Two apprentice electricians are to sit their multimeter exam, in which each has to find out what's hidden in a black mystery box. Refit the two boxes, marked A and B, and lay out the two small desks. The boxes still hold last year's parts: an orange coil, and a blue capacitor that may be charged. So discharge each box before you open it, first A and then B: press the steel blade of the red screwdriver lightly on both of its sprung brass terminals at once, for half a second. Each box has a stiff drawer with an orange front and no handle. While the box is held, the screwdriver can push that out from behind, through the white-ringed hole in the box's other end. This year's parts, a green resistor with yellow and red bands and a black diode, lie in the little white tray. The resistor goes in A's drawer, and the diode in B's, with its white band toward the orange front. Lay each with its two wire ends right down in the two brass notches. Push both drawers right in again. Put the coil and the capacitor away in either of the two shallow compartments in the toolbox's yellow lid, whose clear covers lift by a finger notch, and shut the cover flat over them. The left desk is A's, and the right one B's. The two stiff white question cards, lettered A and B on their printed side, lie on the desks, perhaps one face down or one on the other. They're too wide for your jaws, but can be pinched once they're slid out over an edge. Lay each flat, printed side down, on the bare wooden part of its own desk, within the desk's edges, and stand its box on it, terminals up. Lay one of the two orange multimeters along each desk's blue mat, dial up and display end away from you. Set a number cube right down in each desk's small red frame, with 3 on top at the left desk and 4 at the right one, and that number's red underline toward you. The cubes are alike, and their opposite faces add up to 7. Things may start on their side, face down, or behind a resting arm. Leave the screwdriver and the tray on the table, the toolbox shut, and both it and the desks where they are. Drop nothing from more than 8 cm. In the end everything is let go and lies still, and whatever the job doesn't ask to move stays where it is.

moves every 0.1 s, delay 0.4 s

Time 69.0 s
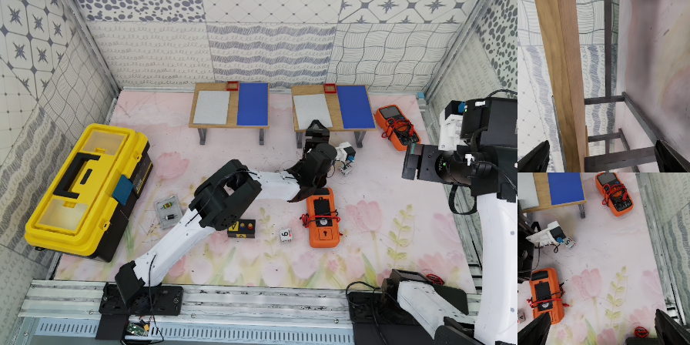C558 R587641340511582556599498483092 L542696408508516598498599484092

L500498500500500500470
L500501499499500501490
L500503499499500501494
L500505498
L500505499
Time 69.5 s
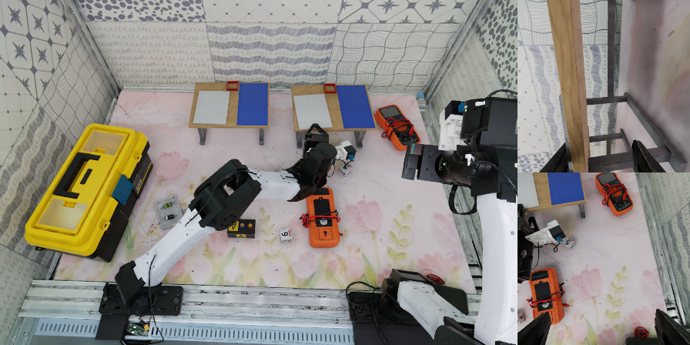C558 R587641340511582556599498483092 L542695408508515599500599485049

L499506499
L499505499
L499505499
L499505499
L499505500
L499505499
L499505499
L499505499
L499505500
L499505499
L499505499
L499505499
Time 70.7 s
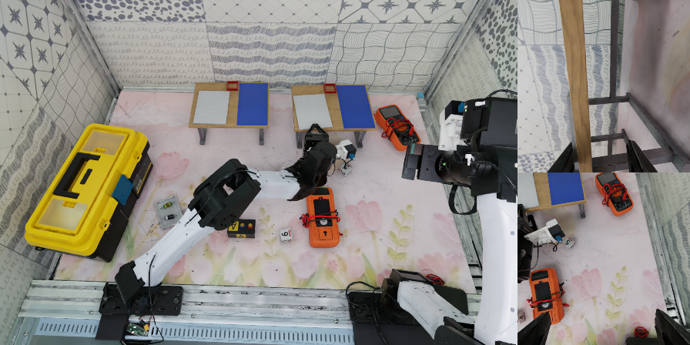C558 R587641340511582556599498483092 L542694408508515599500599485044

L499505500
L499505500
L499504499
L500504499
L499504499
L500504502
L501504504
L501504504
L502504503
L502504503
L502504503
L502504503
L502503502
L501503502
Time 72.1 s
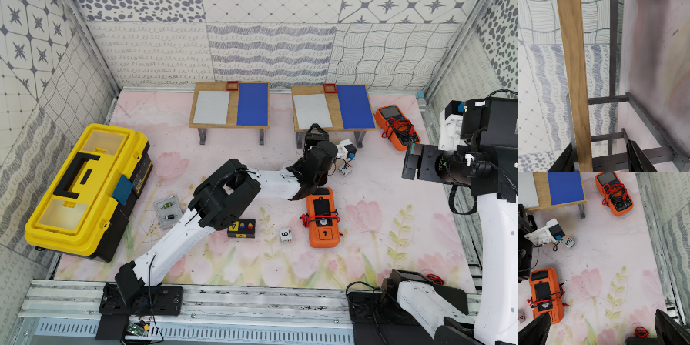C558 R587641340511582556599498483092 L542694409507516598499599484044

L501503502
L501503501
L501503501
L500503500
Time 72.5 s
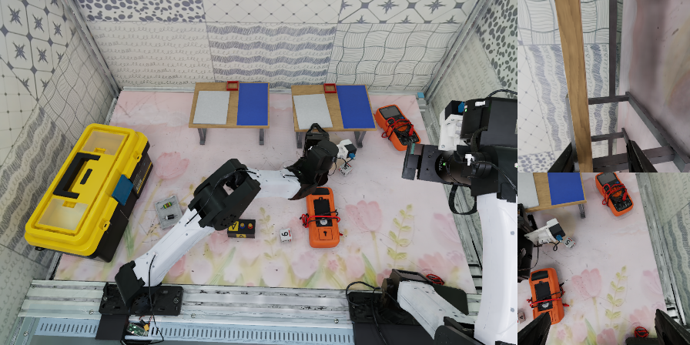C558 R587641340511582556599498483092 L542694409507516598499599484044

L500503500
L500503500
L500503500
L502503501
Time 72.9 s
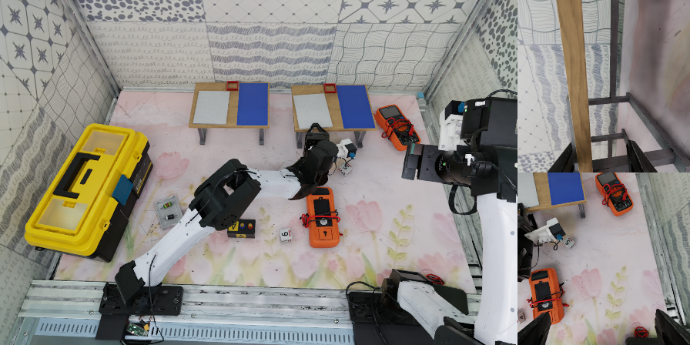C558 R587641340511582556599498483092 L542694409507515599500599485044

L503503502
L503503502
L502503501
L501503499
